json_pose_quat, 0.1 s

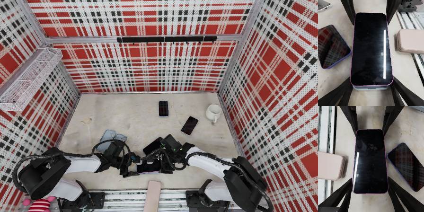R 156 -79 50, 4 48 -87, 100 3 6, 71. L 156 49 13, -1 -76 -65, -100 1 0, 75. Camera -119 -69 881, 64 -1 -77, -1 -100 0
{"right": {"position": [0.156, -0.079, 0.050], "rotation": [0.159, -0.669, -0.699, -0.193], "gripper": 0.071}, "left": {"position": [0.156, 0.049, 0.013], "rotation": [0.297, 0.639, -0.646, 0.293], "gripper": 0.075}}

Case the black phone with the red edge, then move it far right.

{"right": {"position": [0.157, -0.077, 0.043], "rotation": [0.158, -0.670, -0.700, -0.191], "gripper": 0.060}, "left": {"rotation": [0.296, 0.639, -0.647, 0.293], "gripper": 0.070}}
